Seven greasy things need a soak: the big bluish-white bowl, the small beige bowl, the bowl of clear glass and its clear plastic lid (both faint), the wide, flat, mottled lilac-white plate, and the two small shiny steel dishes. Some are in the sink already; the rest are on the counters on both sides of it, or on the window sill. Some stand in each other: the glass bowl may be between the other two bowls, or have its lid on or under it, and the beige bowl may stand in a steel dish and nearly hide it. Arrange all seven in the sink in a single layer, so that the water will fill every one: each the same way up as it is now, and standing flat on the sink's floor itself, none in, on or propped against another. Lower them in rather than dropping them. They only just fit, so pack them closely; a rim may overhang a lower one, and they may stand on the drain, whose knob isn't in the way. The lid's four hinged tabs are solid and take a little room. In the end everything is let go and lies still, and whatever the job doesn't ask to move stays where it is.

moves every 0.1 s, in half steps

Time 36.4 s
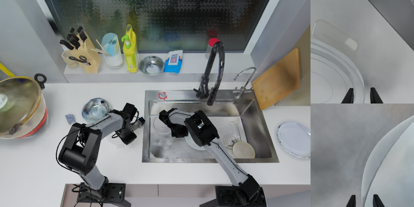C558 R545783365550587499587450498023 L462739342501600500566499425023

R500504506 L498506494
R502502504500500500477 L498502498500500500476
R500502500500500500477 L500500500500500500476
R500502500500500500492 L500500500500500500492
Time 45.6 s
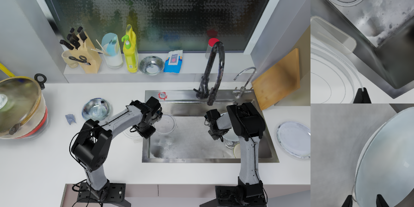C558 R597775367542587526577451541031 L486726345501600501570500429002

R504450494 L543494491497478508498
R519448491 L543496489499478508498
R533444486504504496500 L547500487501476508498
R543434481 L567500495503476508498
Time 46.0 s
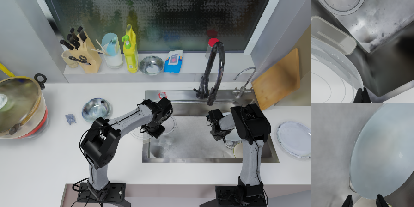C558 R599769363542587525577451541031 L497725344500600501575501434002

R534444495504502496500 L549502494504480506498
R539442493 L547506493506480506498
R545440485 L549510494508476507498
R556432474 L566514499512476507498
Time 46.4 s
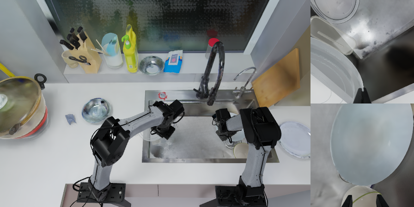C558 R606763360543587524577450539031 L508726343500600504579503439002

R543442487 L548512498508480507498
R541442489 L546518497510480505498
R541444481500496498500 L550522502512478503498
R552434470 L564528507516476501498
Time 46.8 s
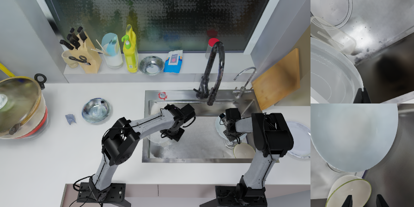C558 R613755357544586525577450539031 L518729343499600508583505445002

R541446481 L550522504514482501498
R540446481500494498500 L548530504514482499498
R542448475500492500500 L547538509514478497498
R550438468500492500500 L561550516516476495498
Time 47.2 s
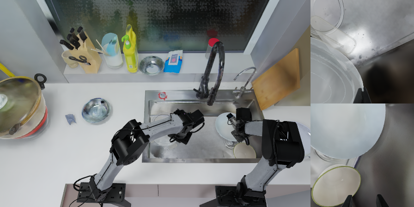C558 R621748353544586524577450539031 L527734342500599512586507450002

R561430466 L549568514510472497498
R555432466500492500500 L537578509504470496498
R551438462498492500500 L522582508500466496498
R551444456498492500500 L503586508494466496498
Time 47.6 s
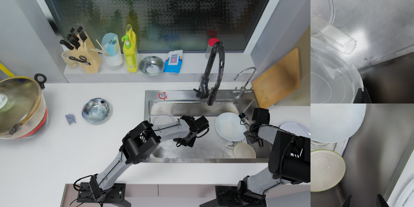C558 R632738347545586525577449537031 L533746342499599513591506460002

R552448452500492498500 L490586505490468495498
R554450452500492498500 L478588502484470495498
R532464468500492498500 L474568500486476499498
R534472470500490498500 L470576498486478501498
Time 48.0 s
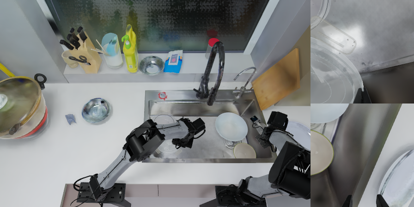C558 R641732340546585525577448537031 L532757343501600508595502470002

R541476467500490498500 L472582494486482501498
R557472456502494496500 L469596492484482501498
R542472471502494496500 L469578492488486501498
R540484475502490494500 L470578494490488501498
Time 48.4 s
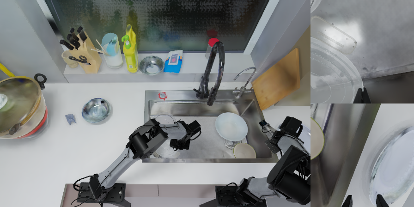C558 R649730333546586523577448537031 L530768342501600502597500475002

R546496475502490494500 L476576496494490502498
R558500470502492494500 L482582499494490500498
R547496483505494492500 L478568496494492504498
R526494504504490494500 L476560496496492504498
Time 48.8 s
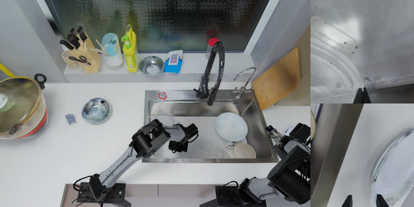C558 R656732327547586522577448538031 L529778341501600500597499477002

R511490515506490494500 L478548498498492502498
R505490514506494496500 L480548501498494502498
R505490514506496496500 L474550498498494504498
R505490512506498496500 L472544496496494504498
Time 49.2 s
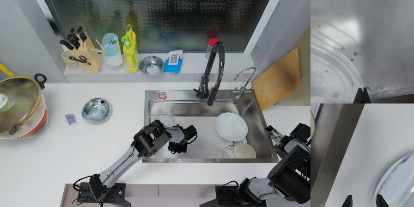C558 R657732327546585524575448540031 L529784342502600501597498477002

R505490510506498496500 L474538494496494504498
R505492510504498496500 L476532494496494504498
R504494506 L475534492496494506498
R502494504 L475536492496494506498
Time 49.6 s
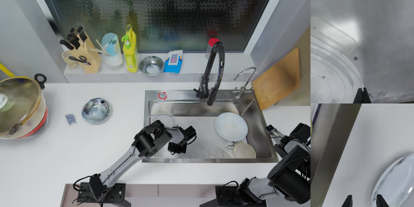C558 R657731328547584525574447540031 L529786342503600501597498477002

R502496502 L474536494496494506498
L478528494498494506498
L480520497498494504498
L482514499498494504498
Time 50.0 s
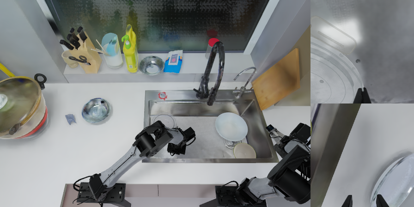C558 R657731328547584526574446540031 L528789342502600501597498477002

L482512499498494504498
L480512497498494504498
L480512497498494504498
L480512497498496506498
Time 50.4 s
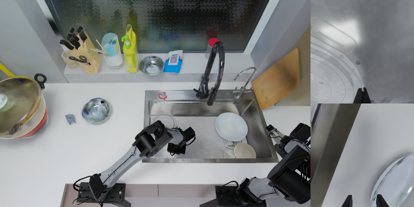C558 R657731328547584526574446540031 L528789342502600501598498478002

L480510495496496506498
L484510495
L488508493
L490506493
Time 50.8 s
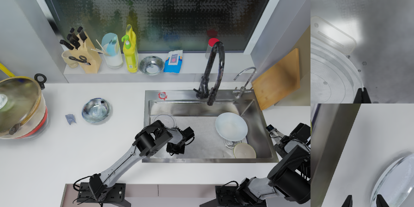C558 R657731328547584526574446540031 L526790342501600500598499480002

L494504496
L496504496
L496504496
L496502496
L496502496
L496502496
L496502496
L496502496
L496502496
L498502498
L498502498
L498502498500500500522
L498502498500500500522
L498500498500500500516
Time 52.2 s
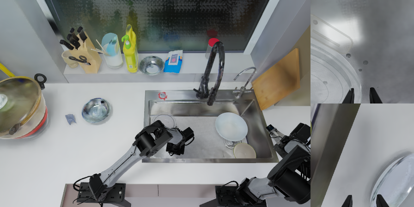C558 R657731329547584526574446540031 L526791341501600499598499480022

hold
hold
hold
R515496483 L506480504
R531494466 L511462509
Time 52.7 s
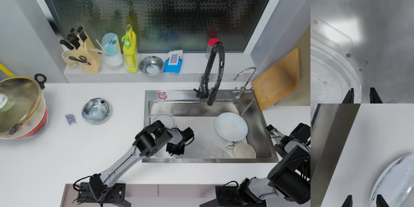C558 R658730328548584525574446540031 L526791341500600499598499480022

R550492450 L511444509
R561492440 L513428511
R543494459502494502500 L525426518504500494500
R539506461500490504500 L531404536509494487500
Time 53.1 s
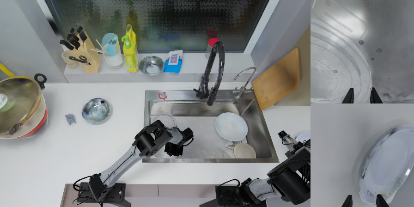C558 R668728318551583524574444537031 L522789339495600495598504480022

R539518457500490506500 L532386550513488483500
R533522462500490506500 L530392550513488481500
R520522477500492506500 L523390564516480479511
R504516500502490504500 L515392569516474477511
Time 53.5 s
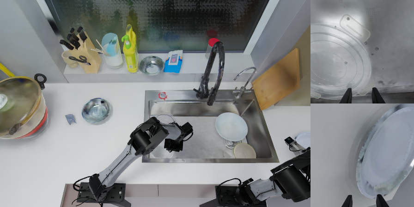C558 R673729312549584524574446539031 L521779343498600497599502487030

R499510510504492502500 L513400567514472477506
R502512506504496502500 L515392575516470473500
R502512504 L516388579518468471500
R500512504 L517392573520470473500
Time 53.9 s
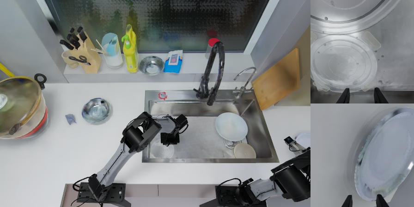C558 R673729313549583526573445540031 L517771350503600500600497502033

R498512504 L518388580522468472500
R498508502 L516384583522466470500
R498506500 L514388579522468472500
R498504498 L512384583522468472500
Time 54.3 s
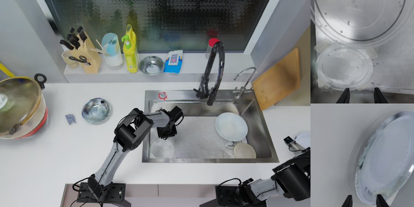C558 R673730314548584527573445540031 L514762358508600506598491519033

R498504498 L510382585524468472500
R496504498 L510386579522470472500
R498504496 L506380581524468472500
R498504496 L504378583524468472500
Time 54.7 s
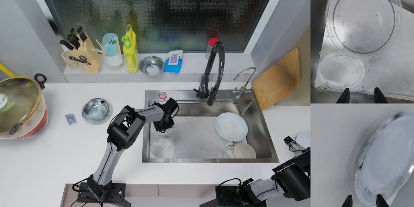C558 R673730314548584527573445540031 L511753366513598512593483533033

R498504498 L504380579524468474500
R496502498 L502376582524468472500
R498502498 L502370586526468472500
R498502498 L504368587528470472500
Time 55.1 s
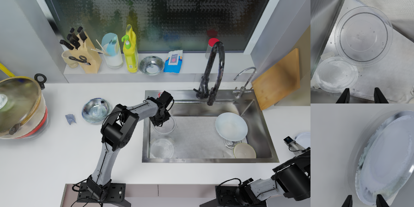C558 R673730314548584527573445540031 L506746374516597518585477548033

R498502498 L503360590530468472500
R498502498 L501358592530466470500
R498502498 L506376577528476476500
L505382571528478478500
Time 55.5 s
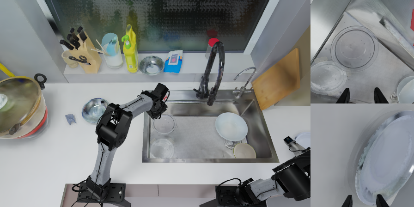C558 R673730314548584527574445540031 L503737382519595525575469558033

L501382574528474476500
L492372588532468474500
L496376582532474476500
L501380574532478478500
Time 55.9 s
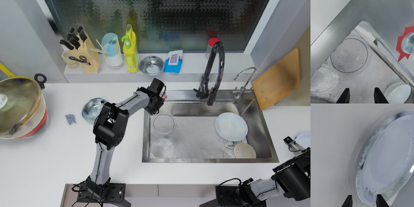C558 R673730313548584527574445540031 L500733388520593530565465567033

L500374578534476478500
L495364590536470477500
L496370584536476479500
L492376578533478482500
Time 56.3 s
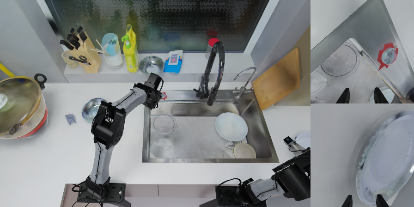C558 R673730313548584527574445540031 L498727394520591537555458572033

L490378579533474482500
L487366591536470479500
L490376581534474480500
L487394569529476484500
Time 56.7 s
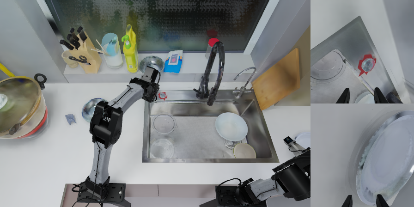C558 R673730313548584527574445540031 L495719403521587546544450575033

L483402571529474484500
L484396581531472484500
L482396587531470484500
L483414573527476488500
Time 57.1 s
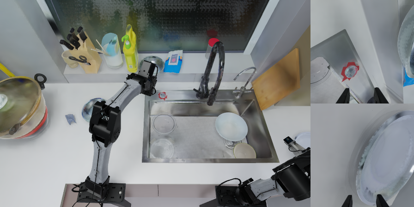C558 R673730313548584527574445540031 L493712411519582554532443576033

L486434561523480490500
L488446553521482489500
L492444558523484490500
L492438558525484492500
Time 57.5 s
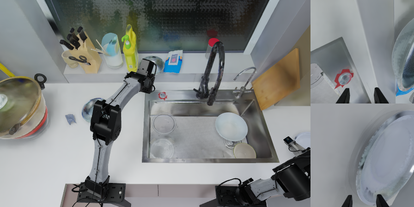C558 R673730313548584527574445540031 L491713414517582555525442578033

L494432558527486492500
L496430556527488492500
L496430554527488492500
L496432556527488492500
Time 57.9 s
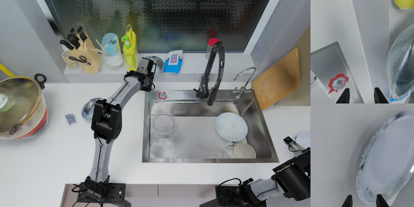C558 R673730313548584527574445540031 L489713417514581557520441578033

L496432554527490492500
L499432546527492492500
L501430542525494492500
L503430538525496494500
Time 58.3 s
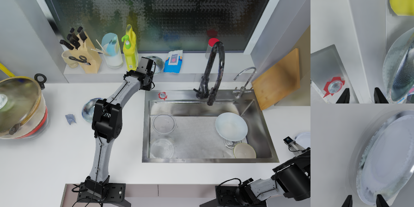C558 R673730313548584527574446540031 L489713419513580559518440578033

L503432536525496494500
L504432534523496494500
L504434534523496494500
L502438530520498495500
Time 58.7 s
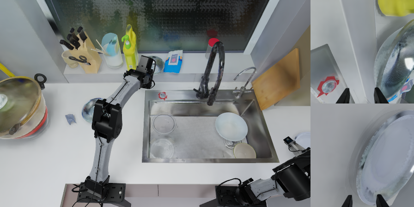C558 R673730313548584527574446540031 L489709422514577563516436575033

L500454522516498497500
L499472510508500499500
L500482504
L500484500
